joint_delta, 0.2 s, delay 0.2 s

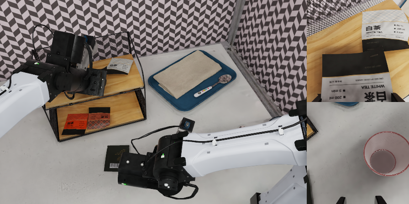R joints 65 86 54 -59 44 103, 206 -137 116, 62 -29 -73, -56 -82 -15, 31. L joints -33 111 97 -33 -5 -3, 454 28 201, 62 -32 -72, -47 -89 -1, 68. Camera -117 4 745, 63 -17 -76, -26 -96 0

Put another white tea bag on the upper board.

R542662578605606460501 L505533504550509499497
